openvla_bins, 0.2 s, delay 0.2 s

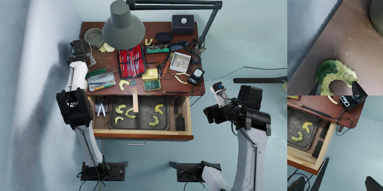R 301 54 745, -13 -8 99, 94 -32 10, 85. L -330 -190 1001, -26 -16 95, 85 -50 15, 45. Camera 916, -1 -33 -94

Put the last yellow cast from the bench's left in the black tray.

128 128 128 128 128 128 230 128 128 128 128 128 128 123
